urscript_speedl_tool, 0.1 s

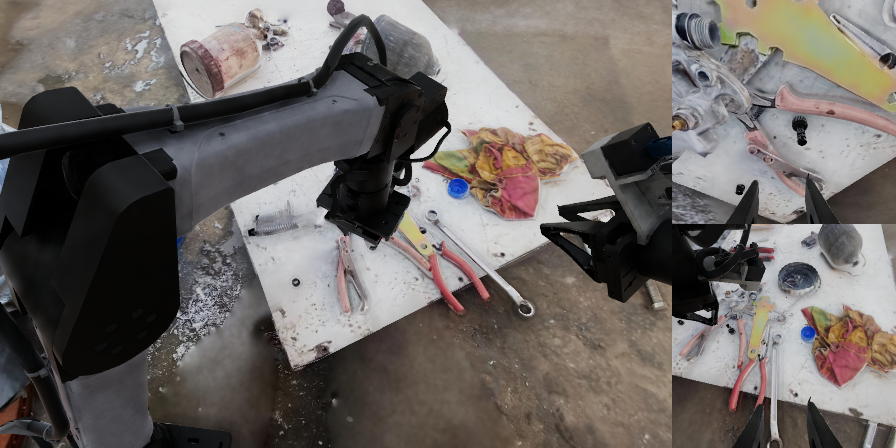R 226 389 200, -49 61 63, 80 1 61, 28. L 7 497 244, -5 100 -4, 87 2 -49, 31. Camera 562, -4 88 46, 100 5 0

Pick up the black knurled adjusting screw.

speedl(in_tool([0.000, 0.000, 0.000, 0.00, 0.00, 0.00]), a=5) # right
rq_move(177) # right
speedl(in_tool([0.000, 0.000, 0.000, -0.01, 0.00, -0.02]), a=5) # left
rq_move(172) # left
